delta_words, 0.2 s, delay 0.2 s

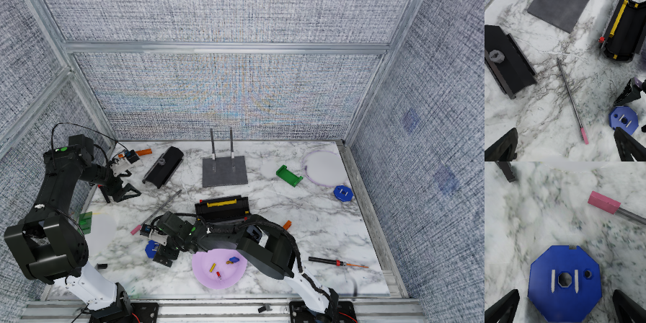R -285 858 332, -69 71 11, 15 0 99, 95. L -371 687 482, 46 83 32, 57 0 -82, 94. Camera 887, 0 76 65, 100 -1 0

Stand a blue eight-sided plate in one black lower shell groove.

R left 2 down 16 near 1 tipaway 0 open 1 L right 0 open 1
